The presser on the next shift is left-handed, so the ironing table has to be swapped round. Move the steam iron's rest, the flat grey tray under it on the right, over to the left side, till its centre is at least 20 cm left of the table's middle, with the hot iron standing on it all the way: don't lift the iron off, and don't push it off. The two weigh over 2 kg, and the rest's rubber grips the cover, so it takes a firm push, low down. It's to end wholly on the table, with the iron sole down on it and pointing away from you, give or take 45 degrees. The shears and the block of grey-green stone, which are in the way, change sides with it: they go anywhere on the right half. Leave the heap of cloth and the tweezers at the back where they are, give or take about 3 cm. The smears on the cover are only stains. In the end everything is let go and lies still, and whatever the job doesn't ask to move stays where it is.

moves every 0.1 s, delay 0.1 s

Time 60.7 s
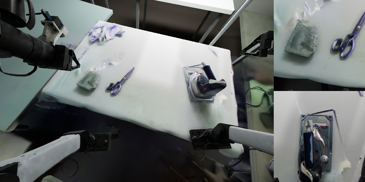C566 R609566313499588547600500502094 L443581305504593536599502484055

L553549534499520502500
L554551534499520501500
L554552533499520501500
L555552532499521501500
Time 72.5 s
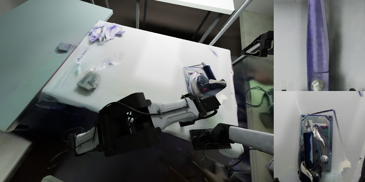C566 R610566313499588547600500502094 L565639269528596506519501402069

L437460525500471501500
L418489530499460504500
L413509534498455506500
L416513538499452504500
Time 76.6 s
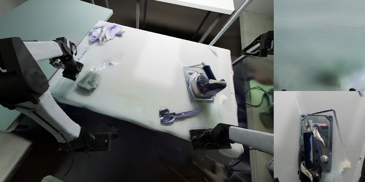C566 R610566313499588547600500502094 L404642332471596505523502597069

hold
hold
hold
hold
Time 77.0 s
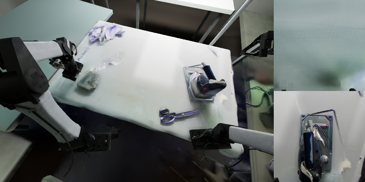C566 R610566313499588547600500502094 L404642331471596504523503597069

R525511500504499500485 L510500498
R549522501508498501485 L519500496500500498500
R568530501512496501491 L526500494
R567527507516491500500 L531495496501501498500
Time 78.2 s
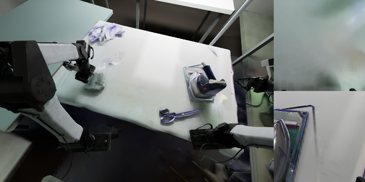C566 R643614312478569569597512519080 L425641327469595504526505596070

R500534517521488495500 L565501482497504485500
R500530514516492495500 L565501479497504485500
R498529511512495496500 L565502478496505485500
R496532510509497497500 L565502477495505485500
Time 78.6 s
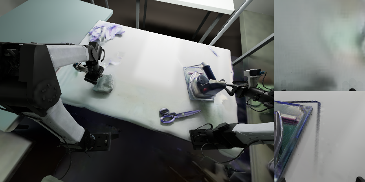C566 R642630315472559576595507530080 L440641325474596506531503595070

R496521508507497498500 L564502476494505484500
R498508507506498499500 L563501474494505484500
R499496507505498500500 L562500472494506486500
R496495505504498501500 L562500471494507487500
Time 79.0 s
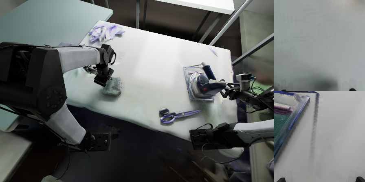C566 R643637316474557578595502530080 L455641321480598506537502593070

R493497503502498503500 L561499470494507488500
R492497502502498504500 L559499470494507488500
R493498501501498504500 L557499468494507489500
R495499500501499503500 L556498469494507490500
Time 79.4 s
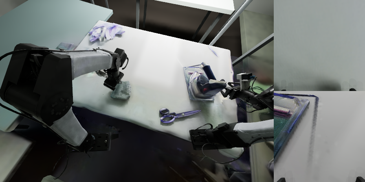C566 R642636317473555579595501531080 L472642315485599505546503589070

R496500500 L555497469495506490500
R497501499 L555496469495506490500
R498502499 L554496469495505490500
R499502499 L553496468495505491500
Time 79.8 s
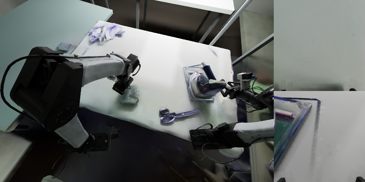C566 R642636318472554580595502532080 L486642307488599504554503584070

R499502499 L554496468494504491500
R499502499 L554496468494504491500
R499502499 L553497468494502491500
R500502499 L552498467494501491500
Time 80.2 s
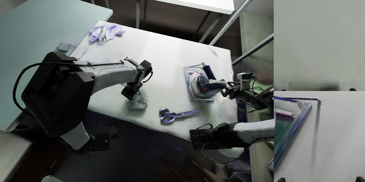C566 R642636317472554579595502532080 L497641300491599504559502581070

L551499465494501492500
L551499464493501492500
L539499472493500492500
L526499480494499493500
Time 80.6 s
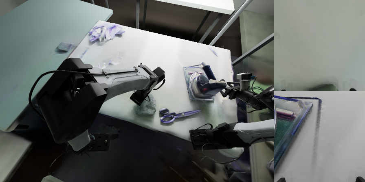C566 R641636317472554579595503532080 L510641293493600503561501579070

L502477497494498494500
L484455509495499495500
L463442511499508497500
L445435512504516499500
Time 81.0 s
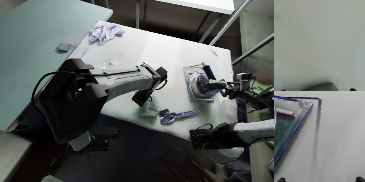C566 R641636317471554579595503532080 L510638293495600500560503580070

L432440504508525502500
L425451499509531507500
L422458499510533509500
L423459502511535509500
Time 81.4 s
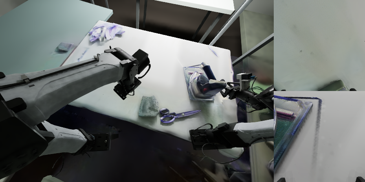C566 R641636317471554579595503532080 L489620296496599509573496569070

L424458504512536509500
L425458504512537510500
L428459504512538510500
L429461504512539510500
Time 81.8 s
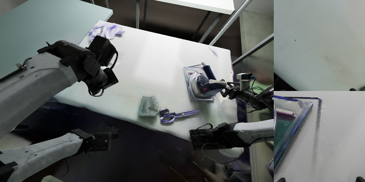C566 R641636317471554579595503532080 L460605298493597525590495544070

L431461504512540510500
L436461504512541509500
L464471504509535506500
L491478507508528503500
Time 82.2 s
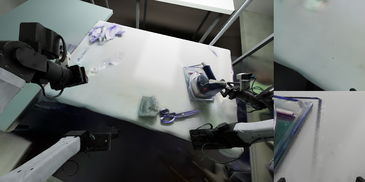C566 R641636317471554579595503532080 L436598297490594532597501525070

L511485507507522500500
L511487506507514499500
L509487506507509498500
L508487507507506498500
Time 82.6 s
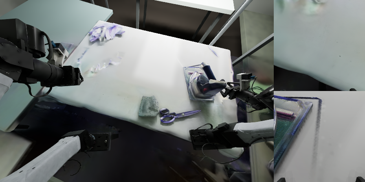C566 R641636317471554579595503532080 L434596298494594534600503508070

L506487506507504498500
L503490506505502499500
L501494505504500500500
L500497504
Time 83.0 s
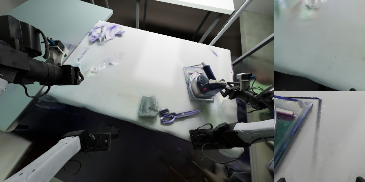C566 R641636317471554579595503532080 L436594298497592538600501504070

L499499503
hold
hold
hold
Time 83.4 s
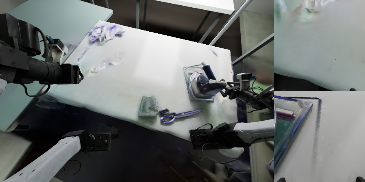C566 R641636317472554579595503532080 L436593299497592540600502503070

hold
hold
hold
R497505496502500501500
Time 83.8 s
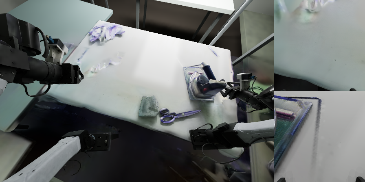C566 R641636317472554579595503532080 L436593299497592540600501504070

R494509492503500501500
R490513489505499502500
R488513486507499503500
R488508491507498502500
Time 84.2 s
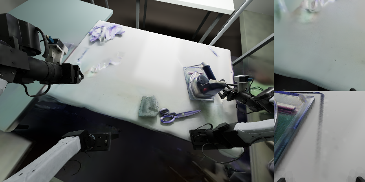C566 R640640315471554579595504532080 L436593299497592540600501504070

R488502495507498500500
R486502497504499500500
R484502497503499502500
R472507492499497509500
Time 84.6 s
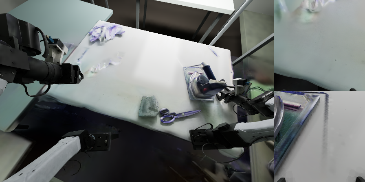C566 R638641314471549582594501533080 L436593299497592540600501504070

R460512487495496516500
R420514470487491535500
R383516454480488552500
R377515450478488553500
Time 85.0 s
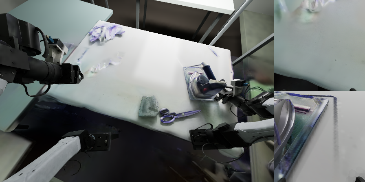C566 R634641313467547582594504535079 L436593299497592540600501504070

R367512445477487556500
R376513452480487547500
R389515460483487539500
R500500500500500500500
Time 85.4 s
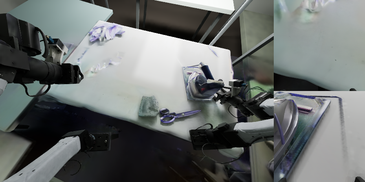C566 R631641313467546583594504535078 L436593299497592540600501504070

R500500500500500500500
R488501496499497503500
R488500495499498503500
R473505487495500510500
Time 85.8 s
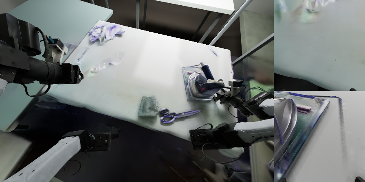C566 R631641313468546583594502535078 L436593299497592540600501504070

R457509481491501517500
R416511463484495536500
R375510446479487555500
R363509442479483559500
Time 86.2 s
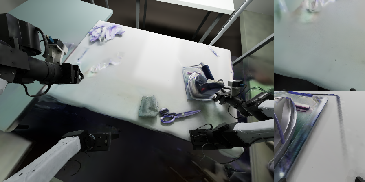C566 R631641312472548583595502531078 L436593299497592540600501504070

R353507438479481562500
R500500500500500500500
R500500500500500500500
R497502500500499503500
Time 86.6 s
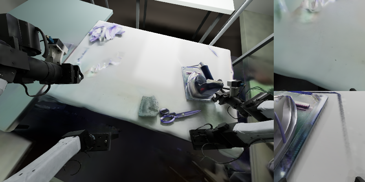C566 R630641311473550582596502530078 L436593299497592540600501504070

R492502499500498503500
R477506491498498511500
R460511485496496518500
R418512466490490538500
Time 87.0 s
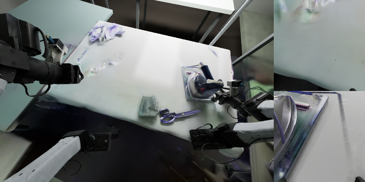C566 R630641311473549583595502530078 L436593299497592540600501504070

R376512448484484556500
R366509444482482558500
R355508439481479561500
R500500500500500500500
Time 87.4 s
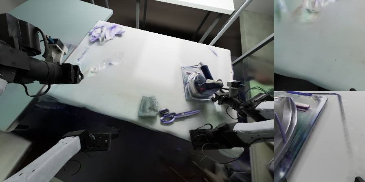C566 R629641311473548583596502529077 L436593299497592540600501504070

R500500500500500500500
R496501500
R492502498499499503500
R493502497499499503500
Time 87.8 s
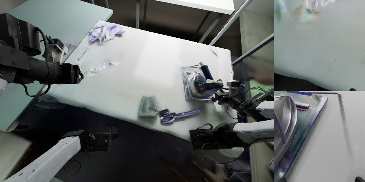C566 R629641311474549583596502529078 L436593299497592540600501504070

R476507491497498511500
R460512485495496518500
R417512466489490537500
R375513447483483556500
R365510443482480558500
R354508438480478560500
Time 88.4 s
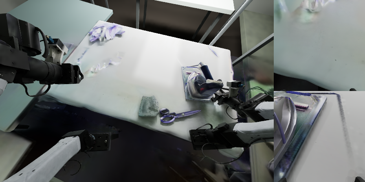C566 R629641311475548584596503528077 L436593299497592540600501504070

R500500500500500500500
R500500500500500500500
R496501497
R499500498
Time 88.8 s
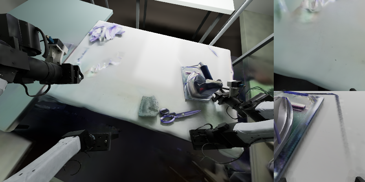C566 R630641311475548584596502527078 L436593299497592540600501504070

R481506493497498508500
R464511488495496516500
R422513468489490535500
R383514451483483553500
R377513448482482554500
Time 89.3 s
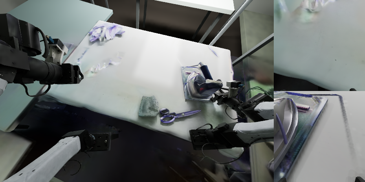C566 R628641311473547584596503528078 L436593299497592540600501504070

R365511443480480556500
R500500500500500500500
R500500500
R497500500
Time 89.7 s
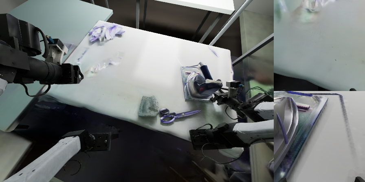C566 R628641311474548584596503528078 L436593299497592540600501504070

R494501498500499503500
R493502497500499503500
R476506490497498510500
R460511484494497516500
R417512464488489535500
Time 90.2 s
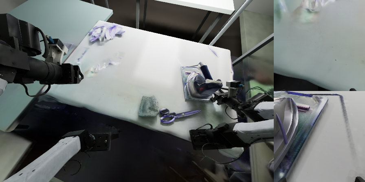C566 R628641311474548584596503528078 L436593299497592540600501504070

R376512446482481554500
R365511442481479556500
R354509437480476559500
R500500500500500500500
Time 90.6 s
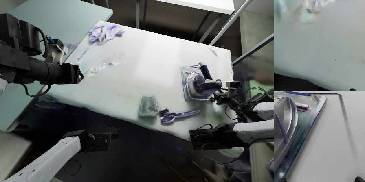C566 R628641311475549584596503527078 L436593299497592540600501504070

R500500500500500500500
R496502500501498503500
R492502498500498503500
R476507491497497511500
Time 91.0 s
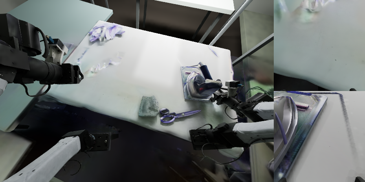C566 R628641311475549584596502527078 L436593299497592540600501504070

R460511485495495518500
R417512465489488537500
R375512445483481556500
R365510441482478558500
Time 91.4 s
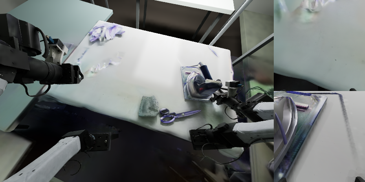C566 R628641311476549584596502527078 L436593299497592540600501504070

R355508436481476559500
R500500500500500500500
R500500500500500500500
R497501500501499503500
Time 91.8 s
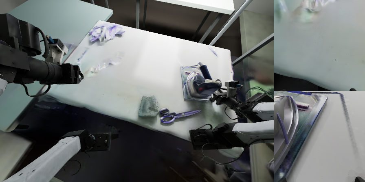C566 R627641311476549583596502527078 L436593299497592540600501504070

R492502498500498503500
R493502497
R477507491497497510500
R460511485496494517500
R418513464489487537500
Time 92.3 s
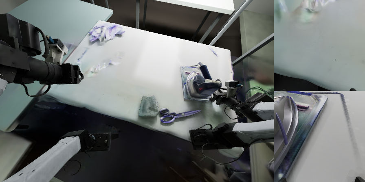C566 R627641311476549584596502527078 L436593299497592540600501504070

R376513445483480555500
R366511441482477557500
R355509435481475559500
R500500500500500500500
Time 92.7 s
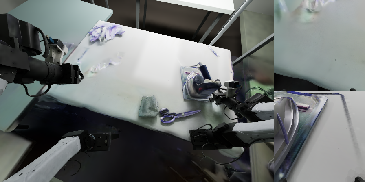C566 R626641311475549584596502527078 L436593299497592540600501504070

R500500500500500500500
R501501502
R497502500499498503500
R481508492495497510500
